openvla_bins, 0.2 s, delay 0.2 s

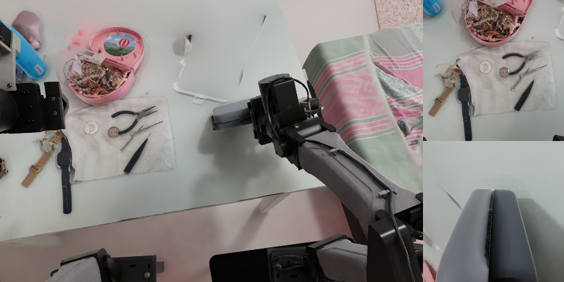R 109 -70 780, -16 -29 94, 23 92 32, 38. L -284 -56 531, -2 -16 99, 100 -7 0, 92. Camera 792, 0 -33 -94

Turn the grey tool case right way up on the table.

128 129 134 130 130 127 0 128 128 128 128 128 128 255
